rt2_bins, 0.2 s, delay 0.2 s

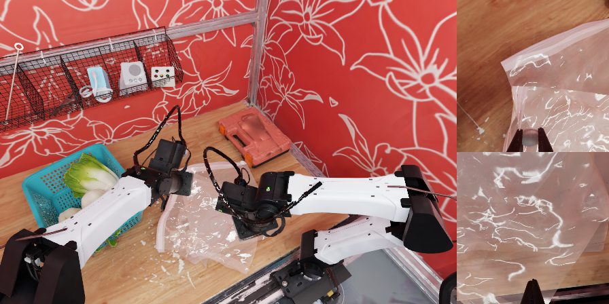R 143 -191 97, 22 -2 -98, -16 -99 -2, 0. L 366 -80 113, 47 -34 -81, -60 -80 -1, 15. Camera -88 2 742, 59 -32 -75, -47 -88 1

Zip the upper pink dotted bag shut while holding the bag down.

0 128 128 128 129 128 128 255 132 125 128 128 128 128 255
